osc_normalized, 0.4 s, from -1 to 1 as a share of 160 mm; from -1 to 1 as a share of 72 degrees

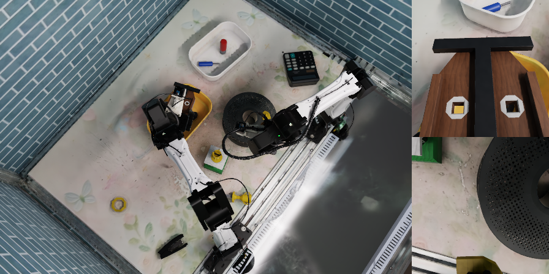R 135 -40 159, 23 3 -97, 37 -93 6, 7. L 425 43 163, 27 -67 -69, -94 -34 -4, 84. Camera 72 344 1417, 17 -21 -96, -79 -62 0

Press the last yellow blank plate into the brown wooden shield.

[0.318, -0.040, 0.106, 0.046, 0.006, 0.153, 1.00, 0.000, -0.003, 0.000, 0.000, 0.000, 0.000, 0.09]
